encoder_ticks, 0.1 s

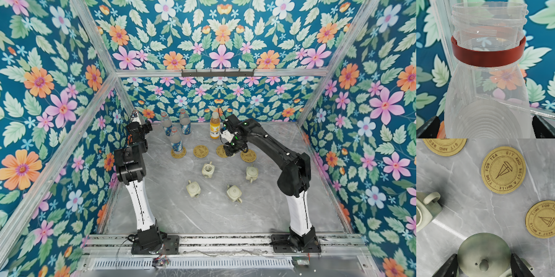R joints 33 123 120 -72 0 1, 395 -49 153, 19 12 -97, 55 -84 0, 52. L joints 17 138 93 34 0 -1, 639 499 128, 94 29 -20, 29 -96 -1, 92. Camera -107 71 888, 63 0 -78, -1 -100 -1
2420,3453,3409,1228,2053,2055,52,2242,3614,3106,2434,2043,2036,92

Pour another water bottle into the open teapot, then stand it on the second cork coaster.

2421,3435,3407,1227,2051,2050,41,2241,3615,3124,2421,2042,2036,92
